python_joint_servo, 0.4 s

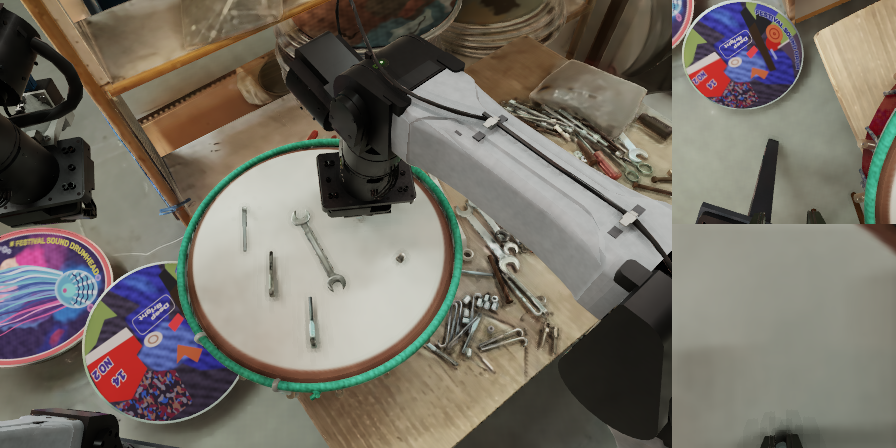R joints 48 125 125 -76 3 32, 326 38 168, 21 15 -97, 28 -96 -9, 7. L joints 2 75 87 -89 -4 -17, 234 332 251, 22 9 -97, 33 -94 -1, 21. Camera -8 -26 655, 53 15 -84, 15 -98 -8
right.servo_j([0.836, 2.182, 2.188, -1.319, 0.054, 0.559])
right.gripper.move(0.007)
left.servo_j([0.040, 1.310, 1.517, -1.550, -0.078, -0.291])
left.gripper.move(0.021)

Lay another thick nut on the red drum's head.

right.servo_j([0.836, 2.183, 2.189, -1.319, 0.054, 0.559])
right.gripper.move(0.026)
left.gripper.move(0.020)
